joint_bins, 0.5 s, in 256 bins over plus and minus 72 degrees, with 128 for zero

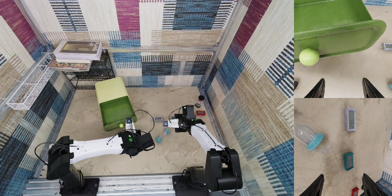R joints 3 76 44 -25 -10 -87, 328 -262 106, 52 20 -83, 85 0 53, 66. L joints -70 100 75 -56 -52 -74, 240 28 167, 76 16 -63, 17 -98 -5, 60. Camera -109 -60 904, 63 -2 -78, -3 -100 0

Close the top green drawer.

171 151 158 90 150 118 180 153 121 120 169 134 173 163
